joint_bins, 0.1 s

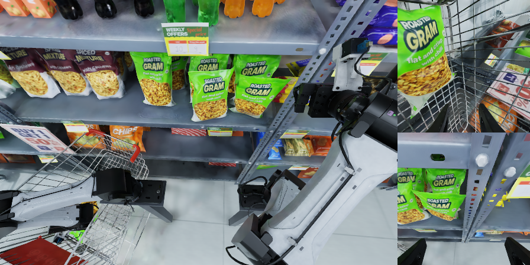R joints -41 38 65 -66 -34 -27, 190 -269 318, 85 0 -52, 2 -100 3, 95. L joints 109 175 55 68 30 -58, -35 585 -267, 29 66 -69, 28 63 72, 38. Camera -139 3 651, 51 2 -86, 5 -100 0

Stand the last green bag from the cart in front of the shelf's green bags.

128 128 128 128 128 128 255 129 129 132 118 125 135 213
